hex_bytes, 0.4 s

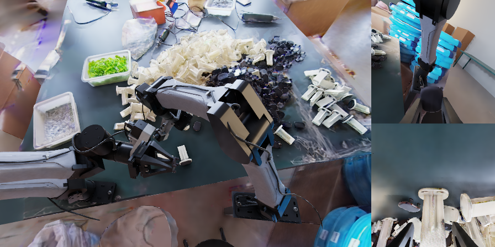R -37 571 339, 30 91 30, -71 0 71, 52. L -63 423 117, 97 0 -25, -22 -45 -87, 27. Camera 628, -4 87 49, 100 5 0

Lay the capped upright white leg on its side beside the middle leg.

80C7FB7F47FB8067F0C7D800800800800800800C31
